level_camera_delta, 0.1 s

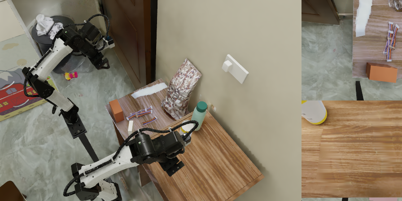R 83 893 316, 41 88 24, 53 -2 -85, 94. L -238 895 815, 39 89 25, 53 1 -85, 94. Camera 1285, 0 84 54, 100 0 0

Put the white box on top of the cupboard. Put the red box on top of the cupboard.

R496501504500498500468 L501506498500507499500
